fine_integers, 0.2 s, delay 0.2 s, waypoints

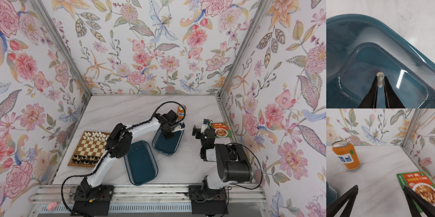R 369 -328 89, 94 -10 -34, -9 -99 4, 95. L 335 -126 27, 8 -35 -93, -97 -26 1, 14. Camera -120 -60 882, 63 -1 -77, 0 -100 1
36864,-32842,8938,25037,-870,17538,9460,33451,-12639,2717,22855,-17504,4151,1407

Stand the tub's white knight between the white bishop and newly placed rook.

36878,-32830,8961,25041,-896,17558,9460,33461,-12847,2793,22793,-17450,4392,824
